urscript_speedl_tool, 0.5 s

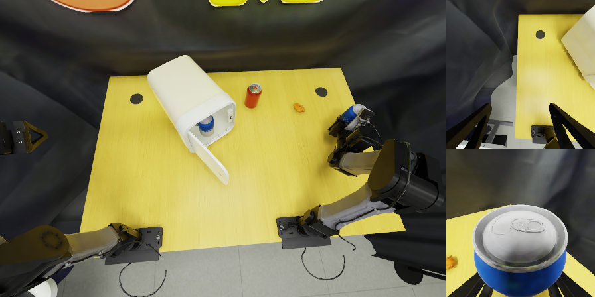R 535 634 369, 45 26 85, 88 0 -47, 66. L -481 406 180, -6 88 48, 100 2 9, 92. Camera 717, 3 94 35, 100 -3 0

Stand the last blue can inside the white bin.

speedl(in_tool([-0.006, -0.199, -0.124, 0.43, 0.09, -0.06]), a=5) # right
rq_move(118) # right
speedl(in_tool([0.000, 0.000, 0.000, 0.00, 0.00, 0.00]), a=5) # left
rq_move(0) # left
